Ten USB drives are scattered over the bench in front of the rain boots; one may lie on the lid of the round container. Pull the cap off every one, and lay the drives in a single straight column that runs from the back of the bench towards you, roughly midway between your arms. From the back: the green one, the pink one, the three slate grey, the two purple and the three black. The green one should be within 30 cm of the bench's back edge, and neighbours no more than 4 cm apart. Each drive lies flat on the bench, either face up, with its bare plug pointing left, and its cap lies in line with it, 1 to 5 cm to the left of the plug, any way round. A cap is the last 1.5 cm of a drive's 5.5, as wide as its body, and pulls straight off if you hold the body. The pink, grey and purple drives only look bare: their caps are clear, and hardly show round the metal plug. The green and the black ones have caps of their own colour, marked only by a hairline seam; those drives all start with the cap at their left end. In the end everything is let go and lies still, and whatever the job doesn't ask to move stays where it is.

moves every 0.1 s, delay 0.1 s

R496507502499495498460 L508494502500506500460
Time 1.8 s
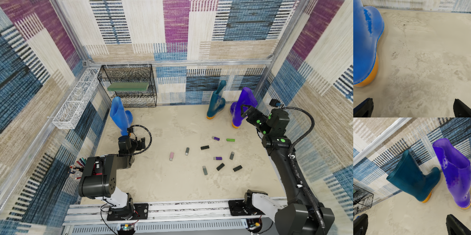C550 R589642384488526596582556495093 L432708382505550586600493498093

R491514505498490496460 L516487504500511501460
R487527508496483494475 L527487507500519501465
R484535511496478492500 L536485511501524501486
R483538510497475490500 L542489510501528501493
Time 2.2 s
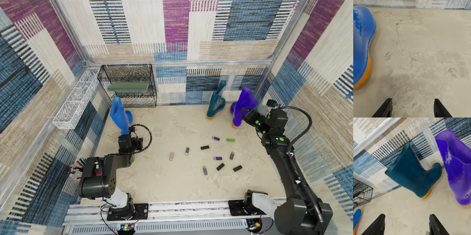C550 R588648385481530594584554499052 L436707383513551585599493490044

R481536509499472489500 L544495508500530502500
R482533507502471488500 L543501506499530502500
R483531505503471488500 L542502505498531502500
R485532502504471488500 L542500506499531502500
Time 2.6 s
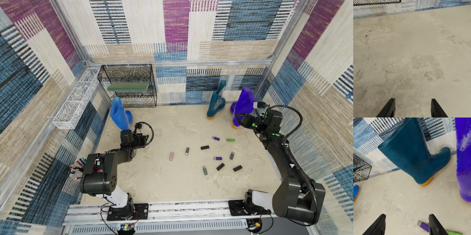C550 R585662389464538585586548515051 L447705386533551579593494465041

R487533501504470489500 L541499506500531502500
R490533499505470489500 L541500506500531501500
R492533498505470489500 L540502506499532501500
R493529498507470489500 L538502507499532501500
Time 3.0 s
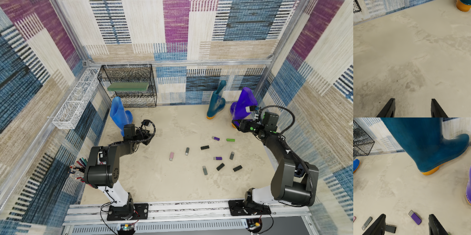C550 R583676389448544573584540536051 L457705391552552568581496441041

R495526498508469489500 L537502507499532501500
R498528496509469490500 L536502506499532501500
R500530493508469491500 L534503506498532501500
R501532490508470492500 L533503506498532500500
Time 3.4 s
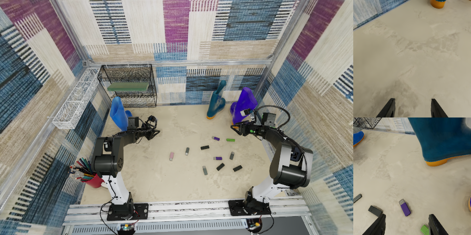C550 R584688390436548559576529559051 L466704398567553552562499421041

R502532489508470493500 L531504506497532500500
R503532487508470494500 L530505505496532500500
R505531486508471495500 L528504503495531499500
R501519486506478498500 L521504493495524498500
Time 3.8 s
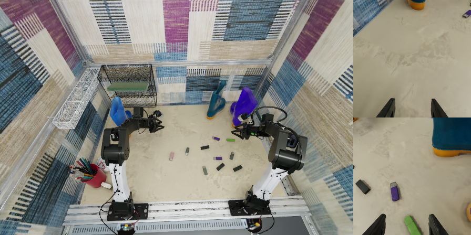C550 R588701390428553544560516578051 L474704407577554533537503407041

R500512484505478500500 L518505486494524498500
R501506485506477499500 L517504483493525498500
R502510487506477499500 L515502487494522498500
R499515483504479500500 L512503480493517497500
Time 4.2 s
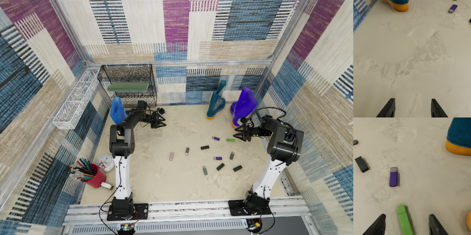C550 R591706390423555533542505591051 L478704411581556517517506402041

R495516480500482501500 L509503474491512497500
R494511482499486502500 L508501479492509496500
R494507486498490502500 L507500485494506496500
R493505488497493503500 L507500487494504495500
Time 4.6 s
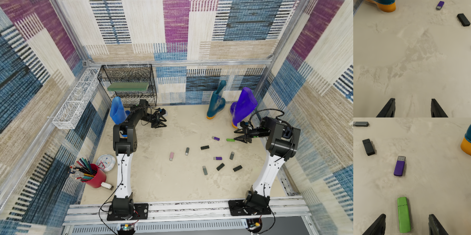C550 R592712387420556523527499596051 L479704409581558508506504400041

R493506490496495503500 L507500489495503495500
R493507491495496503500 L507500490495503495500
R492508491495497503500 L507500490495503495500
R493507492495497503500 L507500490495503496500
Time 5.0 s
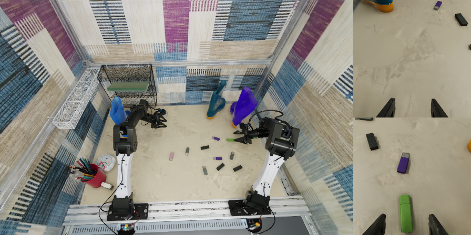C550 R592714386420556521522496597051 L479704408581558506505504400041

R493505492495498504500 L507500491495502496500
R493504492494498504500 L507500492495502495500
R493502493494499504500 L507500492495502495500
R493501493494499504500 L507500492495502495500
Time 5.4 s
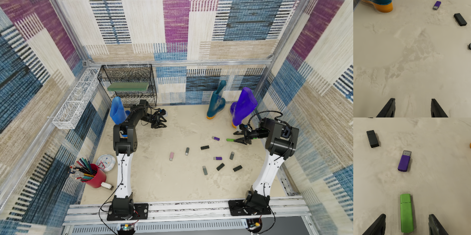C550 R592715386420556520521496598051 L479705408581558506505503400041

R493501493494499504500 L507500492495502496500
R493501493494499504500 L507500492495502496500
R493501493494499504500 L507500492495502496500
R493501493494499504500 L506500492495502496500
R493501493494499504500 L506500492495502496500
R493500494495499504500 L506500493496502496500
R495497495496500503500 L505500495497502496500
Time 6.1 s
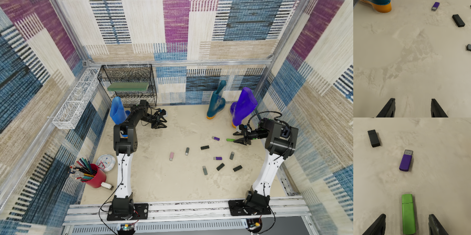C550 R591717385419556517520499598051 L480705407582557505505502400041

R497496497498500502500 L505499495497502496500
R498496498 L505499495497502496500
R498496498 L504499495497501497500
R498496498 L504499495497501497500
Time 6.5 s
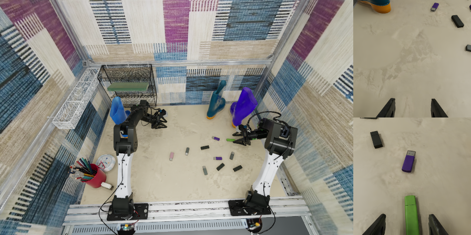C550 R590717385419556517520500598051 L480705407582557504504501400041

R498496499 L504499496497501497500
R498496499 L504499496497501497500
R499496500 L504499496497501497500
R499496500 L504499496497501497500
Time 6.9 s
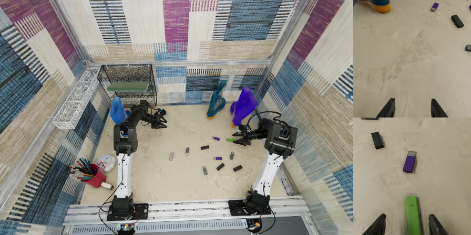C550 R590717384418555516520501598051 L480705407582557504504501400041

R499497500 L504499496497501497500
R499497501 L504500496498501497500
R499497501 L503500497
R499497501 L502500497
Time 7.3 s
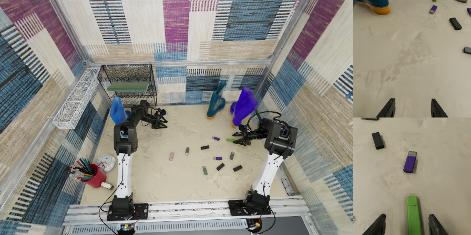C550 R590717384418555516520501598051 L480704406583555503504500400041

R499497501 L501501498
R499497501 L501502498
R499497501 L500502498
R501502503 L500502498
R502508505 L500502498
R503515506 L500502498
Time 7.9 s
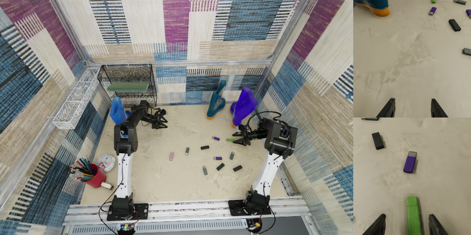C550 R590716385418555516520501598051 L481704406584555503503500400041

R502522506 L500502498
R502523505 L500502498
R502521505 L500502498
R502515505
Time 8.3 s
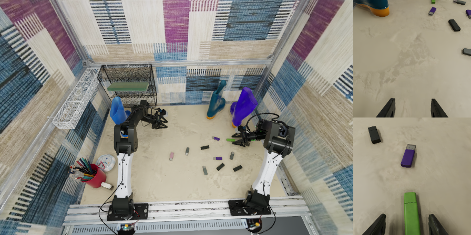C550 R590722385418555515520503598051 L481704406584554503503499400041

R502511505
R501509503502501500460
R501509502501501500460
R501509501500501500477
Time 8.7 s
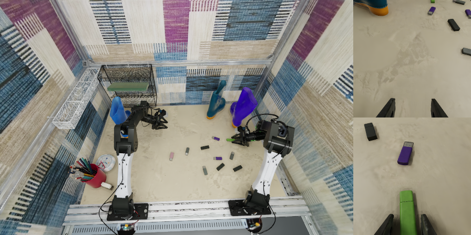C550 R591723386418554516520501598025 L481705406584554502503499400041

R501509500499501500492
R501508500500501500492
R501508500500501500492
R501494499
R501479499
R501464499
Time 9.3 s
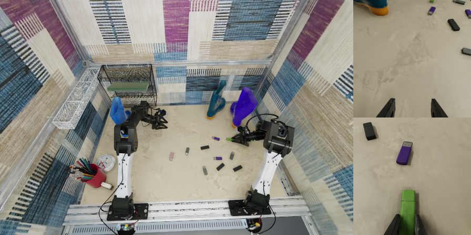C550 R591723386418554517520501598018 L481705406584554502503499400041

R501464500
R491460497501500499490
R480462491501499499490
R476468488
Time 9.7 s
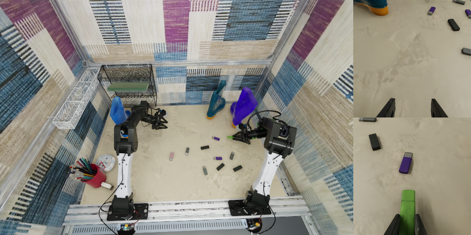C550 R590715386418554516520501598017 L481705406584554502503499400041

R468478483499499500490
R465488482499499500490
R467494483
R466495487502500500490
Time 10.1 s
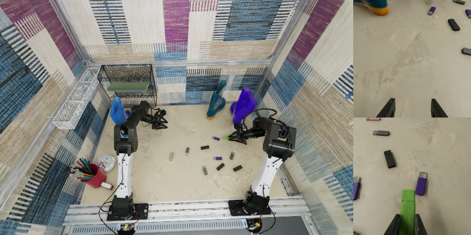C550 R579709380417555511515503599017 L481705406584554502503499400041

R467494490503501500490
R474494494504501500490
R471494495504501500490
R468494495505501500490
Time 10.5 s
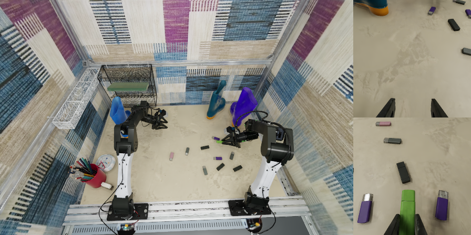C550 R568709374417555508512505599017 L481705406584554502503499400041

R464494495504500501490
R462493498504500501490
R465493507505501501490
R467494509504501501490
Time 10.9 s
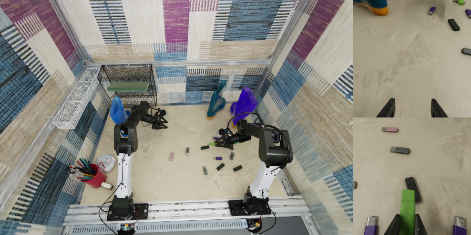C550 R555709370417556505509505600017 L481705406584554502503499400041

R467494516504501501490
R468494520504501501490
R467494527504500501490
R466495535504500500490
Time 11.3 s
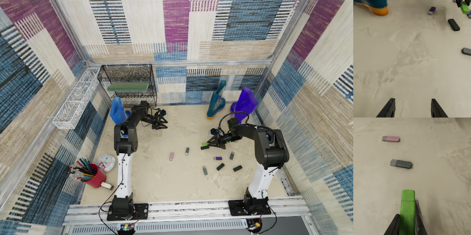C550 R544709371417555502505505600017 L481705406584554502503499400041

R477498531504501500490
R479501529503502499490
R478503530502502499490
R478502532503502499490
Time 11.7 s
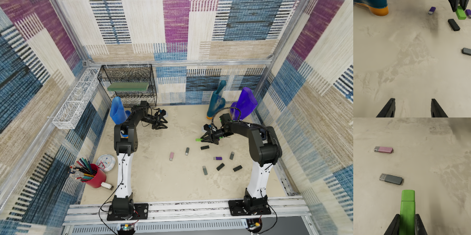C550 R534708379416554500503504600017 L481705406584554502503499400041

R474502534503501499490
R474502535503501499490
R473502537503501499490
R471503536 L503505500
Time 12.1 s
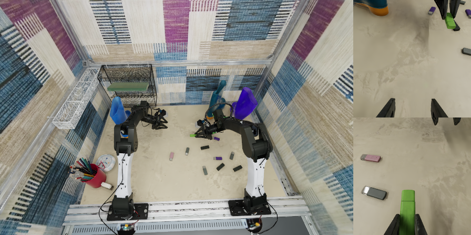C550 R525708387416554499501502600017 L481705406584554502503499400041

R469504533501501498490 L506510500
R468505534 L509515501
R475505528 L508512502
R477511525500502498490 L511514504
